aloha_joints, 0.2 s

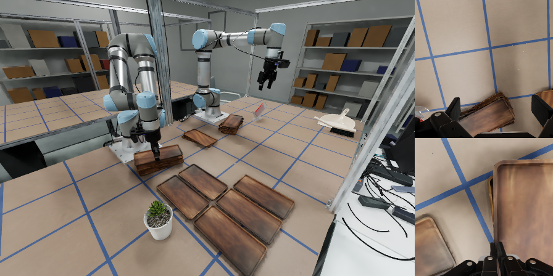R joints 61 -111 146 -126 -90 84, 303 -386 86, 0 0 -100, -92 39 0, 6. L joints -86 -91 -87 -92 88 12, 505 267 354, -6 -4 -100, -12 -99 5, 87. Camera 958 -691 592, -61 62 -50, 72 70 0
[-1.503, -1.584, -1.518, -1.612, 1.539, 0.206, 1.00, 1.070, -1.938, 2.542, -2.194, -1.564, 1.471, 0.07]

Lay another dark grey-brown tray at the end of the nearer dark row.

[-1.503, -1.584, -1.518, -1.612, 1.539, 0.206, 1.00, 1.226, -1.779, 2.396, -2.208, -1.566, 1.228, 0.00]
